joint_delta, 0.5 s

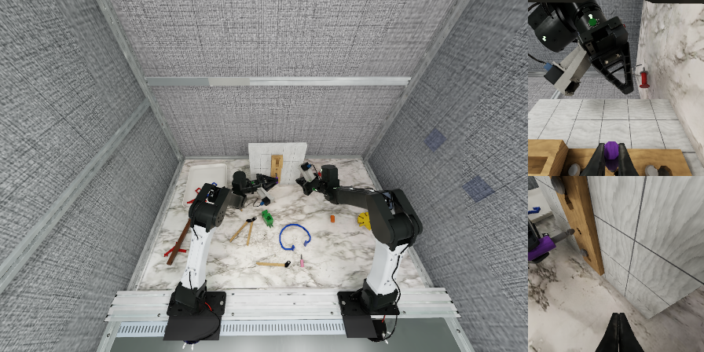R joints 13 117 67 17 -29 -17, 496 -107 93, 61 64 -48, 72 -69 0, 2. L joints -17 139 76 64 58 89, 479 8 113, 25 -97 2, 1 -1 -100, 13. Camera -57 67 796, 64 0 -77, 0 -100 0

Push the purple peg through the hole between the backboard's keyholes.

R500500500500500500499 L499501500485494506487
